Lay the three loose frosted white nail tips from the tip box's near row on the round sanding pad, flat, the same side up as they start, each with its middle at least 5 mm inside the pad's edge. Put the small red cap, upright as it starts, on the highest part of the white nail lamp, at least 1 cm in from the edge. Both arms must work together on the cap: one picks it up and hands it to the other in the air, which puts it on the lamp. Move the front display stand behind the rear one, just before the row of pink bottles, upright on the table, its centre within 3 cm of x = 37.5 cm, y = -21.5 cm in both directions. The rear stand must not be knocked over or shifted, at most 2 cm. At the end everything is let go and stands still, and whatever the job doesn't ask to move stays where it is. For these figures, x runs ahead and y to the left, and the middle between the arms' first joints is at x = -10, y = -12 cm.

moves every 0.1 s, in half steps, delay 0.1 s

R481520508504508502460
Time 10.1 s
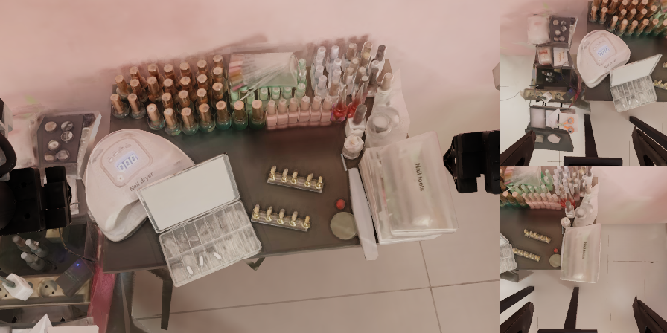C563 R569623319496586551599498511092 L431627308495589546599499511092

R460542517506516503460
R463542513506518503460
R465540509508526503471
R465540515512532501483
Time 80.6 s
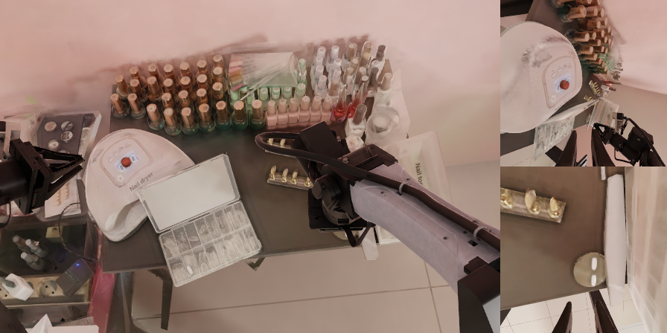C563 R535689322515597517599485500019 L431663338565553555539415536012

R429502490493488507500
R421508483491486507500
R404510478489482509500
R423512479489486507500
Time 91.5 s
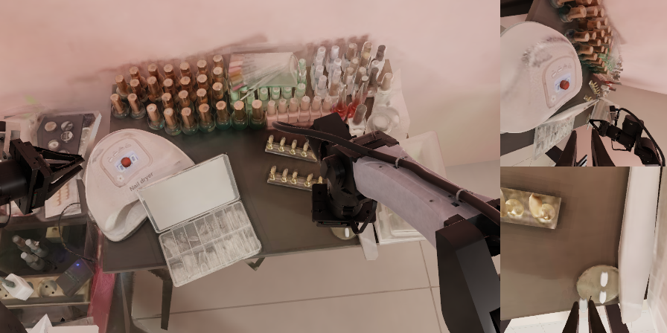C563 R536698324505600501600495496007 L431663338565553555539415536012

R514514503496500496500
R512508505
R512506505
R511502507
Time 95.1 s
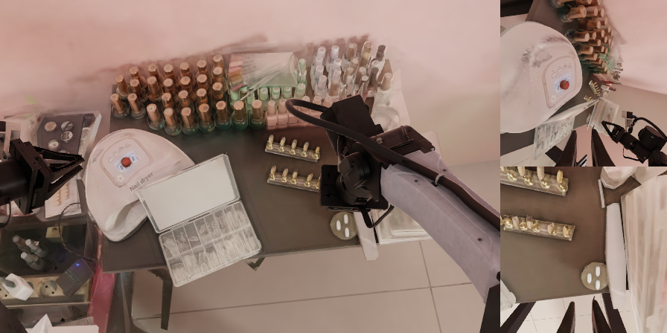C563 R536680329498597523600503496014 L431663338565553555539415536012

R489418493527502508500
R495450494518504506500
R498472496510502503500
R500486496506502501500
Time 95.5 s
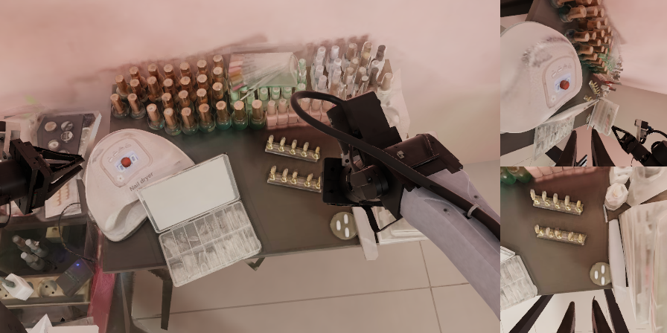C563 R534669329494594534600508496014 L431663338565553555539415536012

R500488496
R500488496
R498488496
R500488496
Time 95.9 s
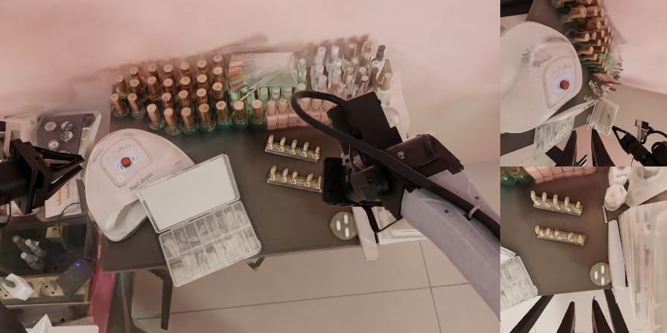C563 R534668329494593535600508496014 L431663338565553555539415536012

R500494496
hold
R500504496
R502506498
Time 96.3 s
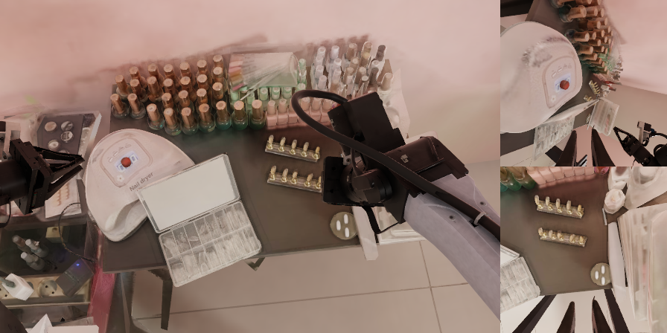C563 R534667329494593537600508496014 L431663338565553555539415536012

R502506498
R502504498
hold
hold
hold
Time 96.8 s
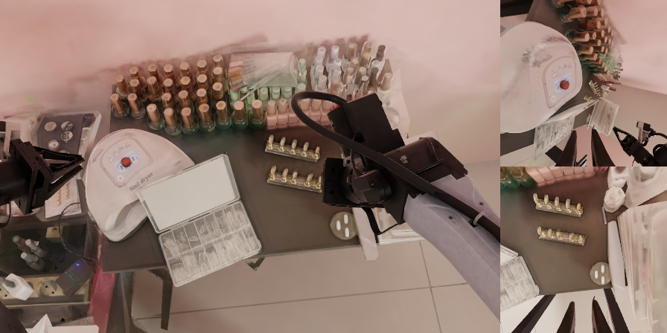C563 R534667328494593537600508496014 L431663338565553555539415536012

hold
hold
hold
hold
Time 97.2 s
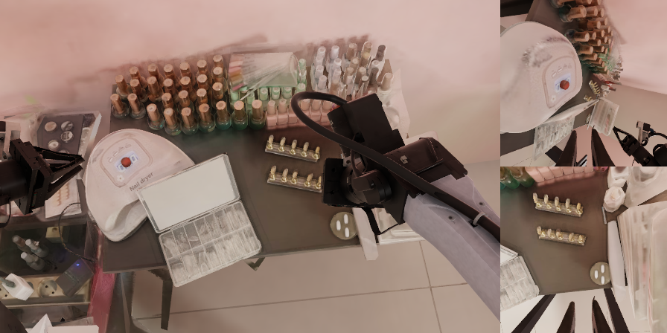C563 R534667328494593537600508496014 L431663338565553555539415536012

hold
hold
hold
hold
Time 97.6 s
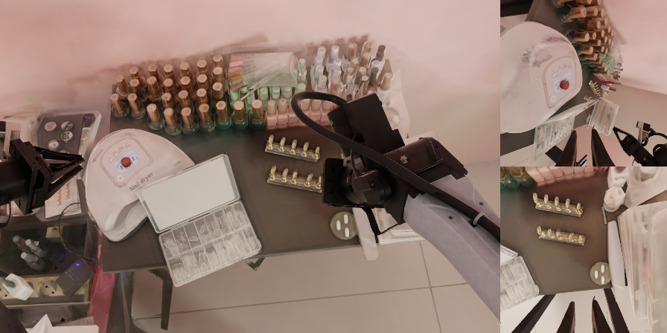C563 R534667328494593537600508496014 L431663338565553555539415536012

hold
hold
hold
hold
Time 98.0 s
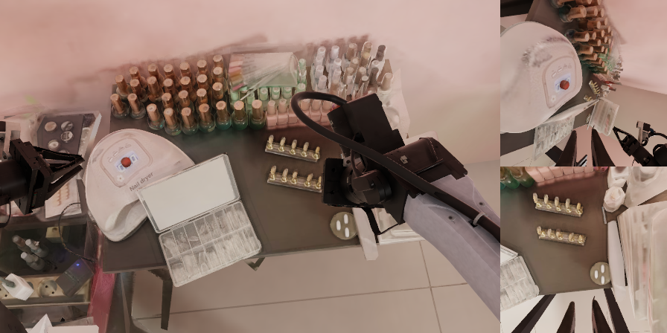C563 R534667328494593537600508496014 L431663338565553555539415536012

done
